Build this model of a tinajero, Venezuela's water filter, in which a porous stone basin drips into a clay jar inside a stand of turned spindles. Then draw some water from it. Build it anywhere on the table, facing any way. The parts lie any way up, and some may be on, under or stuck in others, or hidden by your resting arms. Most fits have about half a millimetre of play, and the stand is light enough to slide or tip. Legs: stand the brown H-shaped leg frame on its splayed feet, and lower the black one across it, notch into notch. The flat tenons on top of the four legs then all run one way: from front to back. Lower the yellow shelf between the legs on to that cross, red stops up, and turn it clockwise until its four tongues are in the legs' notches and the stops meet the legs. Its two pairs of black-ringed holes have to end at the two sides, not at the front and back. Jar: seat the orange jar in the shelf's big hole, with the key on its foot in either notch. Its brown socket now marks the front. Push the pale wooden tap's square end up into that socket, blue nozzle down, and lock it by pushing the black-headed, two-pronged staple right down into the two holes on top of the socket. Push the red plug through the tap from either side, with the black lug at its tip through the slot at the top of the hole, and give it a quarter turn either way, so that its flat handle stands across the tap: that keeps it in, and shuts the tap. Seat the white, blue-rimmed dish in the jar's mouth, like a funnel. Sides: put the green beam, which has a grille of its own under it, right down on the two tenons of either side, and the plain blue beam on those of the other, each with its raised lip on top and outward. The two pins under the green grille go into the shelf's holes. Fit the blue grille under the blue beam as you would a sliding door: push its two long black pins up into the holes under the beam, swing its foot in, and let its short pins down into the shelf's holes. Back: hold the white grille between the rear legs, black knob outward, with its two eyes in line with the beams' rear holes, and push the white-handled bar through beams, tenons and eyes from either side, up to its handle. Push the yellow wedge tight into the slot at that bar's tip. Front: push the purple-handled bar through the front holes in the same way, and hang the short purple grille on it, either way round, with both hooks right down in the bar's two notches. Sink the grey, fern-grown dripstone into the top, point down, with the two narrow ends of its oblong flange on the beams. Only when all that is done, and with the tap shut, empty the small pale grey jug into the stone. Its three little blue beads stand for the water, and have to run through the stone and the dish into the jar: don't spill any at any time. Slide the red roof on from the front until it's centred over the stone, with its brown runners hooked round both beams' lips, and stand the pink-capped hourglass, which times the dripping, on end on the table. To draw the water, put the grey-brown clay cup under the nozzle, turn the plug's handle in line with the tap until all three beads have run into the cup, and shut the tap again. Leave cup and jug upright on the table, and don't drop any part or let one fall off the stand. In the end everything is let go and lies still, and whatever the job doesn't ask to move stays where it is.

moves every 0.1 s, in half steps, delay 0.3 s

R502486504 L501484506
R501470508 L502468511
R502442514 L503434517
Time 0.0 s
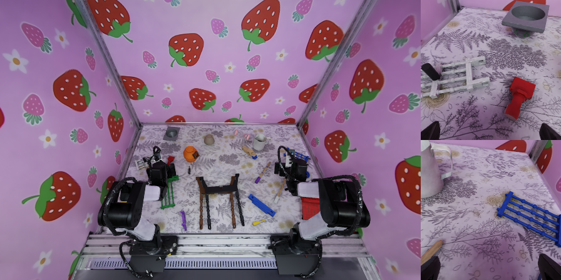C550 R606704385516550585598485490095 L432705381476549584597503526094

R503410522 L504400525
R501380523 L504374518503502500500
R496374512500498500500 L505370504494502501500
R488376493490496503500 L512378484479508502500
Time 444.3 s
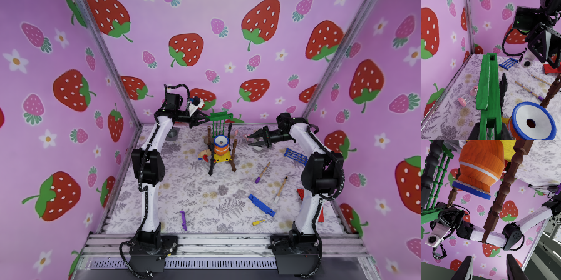C550 R546657386404528501510538408032 L499650414595527515517497401018

L504450481517498497490
L506452482515500496490
L507462480511500498490
L508468479508502499490
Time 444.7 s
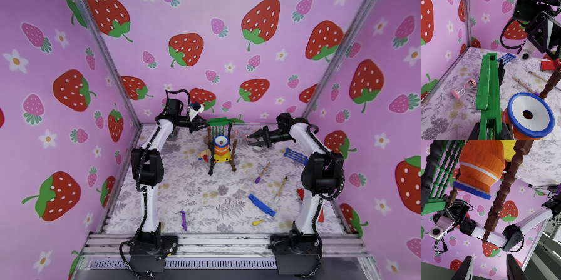C550 R546657386404528501510538408032 L499653412595527516517495402018

L509472474507502498490
L509472474505502496490
L511472476
L511470481
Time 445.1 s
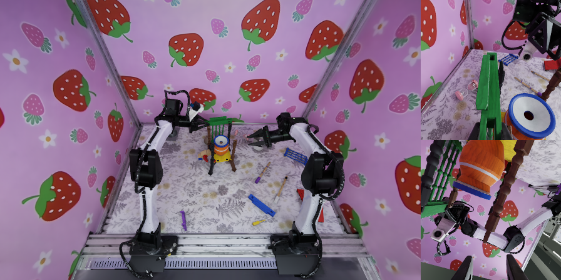C550 R546657386404528501510538408032 L498653412595527518519498402018

L511470481
L511470481
L511470481
L511470481
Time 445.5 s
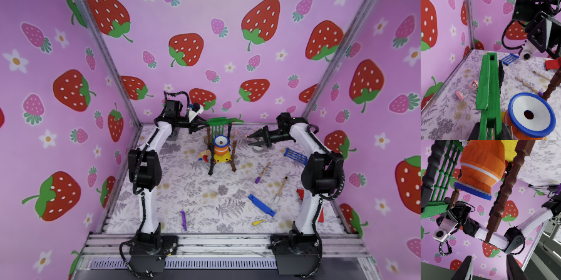C550 R546657386404528501510538408032 L498653411595527518519499402018

L512472484504504498490
L509478487504504498490
L502494497
L489508512
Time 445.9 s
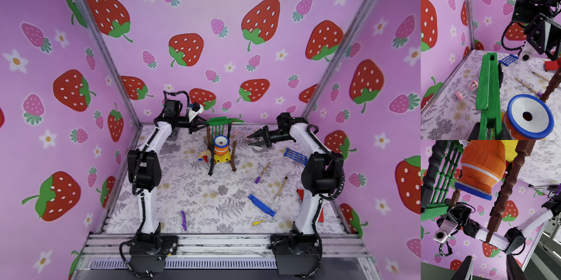C550 R546657386404528501510538408032 L500650409595526518518500402018

L487514515
L488512513
L491512513
L492512511
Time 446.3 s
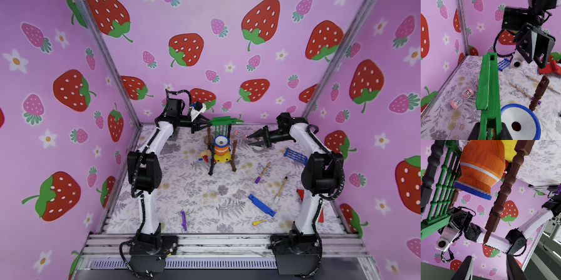C550 R546657386404528501510538408032 L502648407596525515515501401018

L497512510
L500512507
L500510507
L500510507
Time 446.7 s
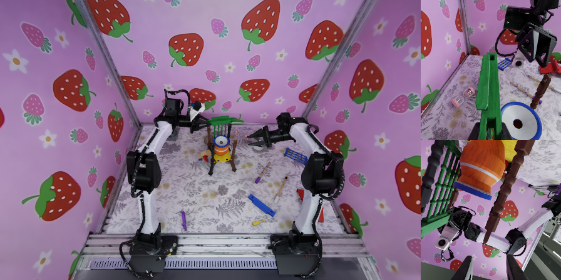C550 R546657386404528501510538408032 L501648407596525516516501401018

L501510506
L501508506
hold
hold
hold
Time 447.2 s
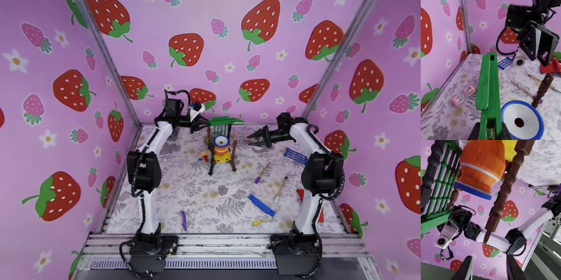C550 R546657386404528501510538408032 L501649408595526516517500401018

L500496500
hold
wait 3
L496502495500498500490
L493506492501496498490
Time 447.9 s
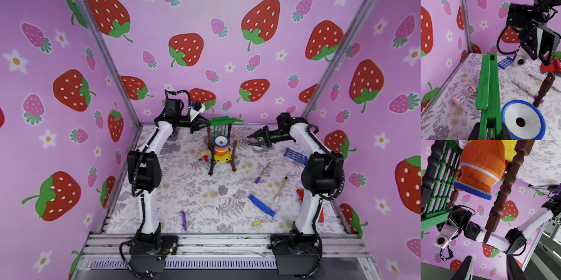C550 R546657386404528501510538408032 L501649408595526517517500401018

L492506494
L493498492
L493492492
L493492492
L492492491
L492492491
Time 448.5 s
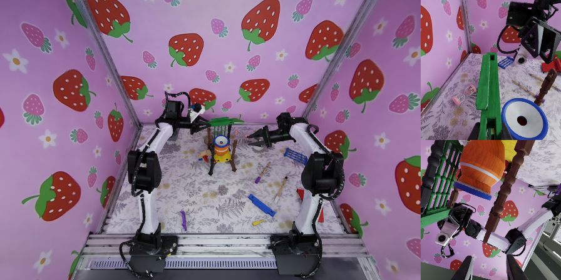C550 R546657386404528501510538408032 L501651408596524517517501401018

L493492492
L496492495
L501492496
L501492496
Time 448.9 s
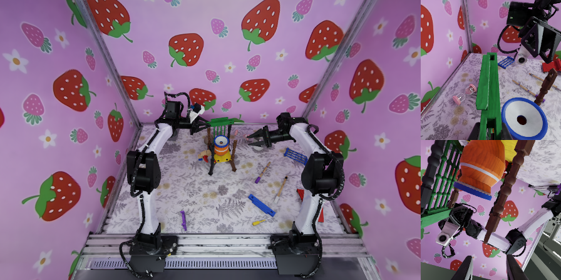C550 R546657386404528501510538408032 L500651408595525518519500402018

L502492497
L502492497
L502494497
L502496497
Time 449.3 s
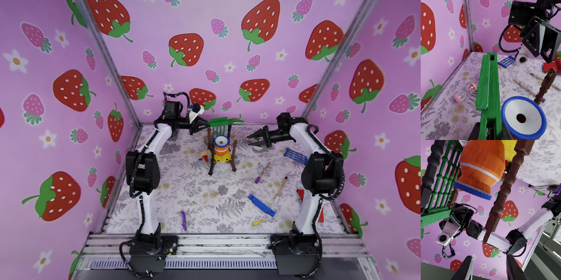C550 R546657386404528501510538408032 L499651408595525519520500402018

L502496497
L501496498
hold
hold
hold
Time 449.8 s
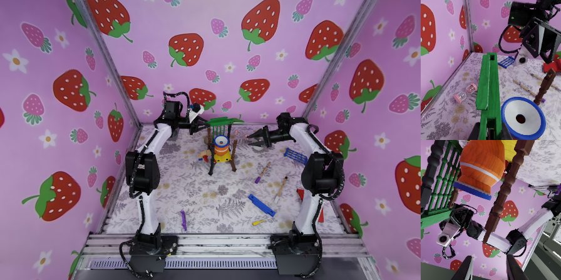C550 R546657386404528501510538408032 L499650408595525519520500402018

L507500498
L512502494498504499490
L511502496
L506502499
L506502499
L506502499
L506502499
L506502499
L506502499
L504502498
L503502500
hold
L502504501
L500504503
